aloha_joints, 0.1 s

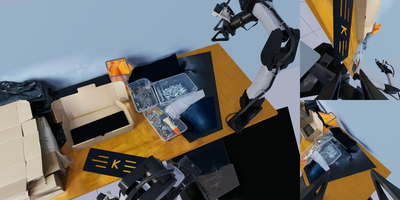R joints -36 91 90 -73 -42 -56, 330 -330 255, 56 42 -71, 49 -86 -12, 91. L joints 92 114 59 -89 40 64, 102 384 82, 65 -61 -45, 35 -29 89, 39. Camera -134 499 999, 43 -38 -82, -67 -75 0
[1.601, 1.997, 1.025, -1.551, 0.692, 1.119, 0.42, -0.624, 1.588, 1.563, -1.266, -0.727, -0.984, 0.99]

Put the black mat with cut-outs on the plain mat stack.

[1.673, 2.139, 1.001, -1.548, 0.764, 1.242, 0.42, -0.693, 1.576, 1.592, -1.295, -0.851, -1.150, 1.00]
